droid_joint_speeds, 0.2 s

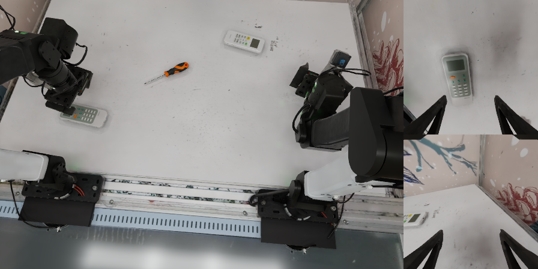R joints -2 88 12 61 16 7, 354 -367 99, 91 -31 -26, -34 -94 -4, 93. L joints -5 77 47 -53 -6 -81, 233 303 71, 13 11 -99, 96 -24 10, 79. Camera -112 -70 700, 39 3 -92, 8 -100 0

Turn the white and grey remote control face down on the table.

[0.00, 0.00, 0.00, 0.00, 0.00, 0.00, 0.00, 0.11, 0.06, 0.03, -0.10, 0.20, -0.06, 0.16]
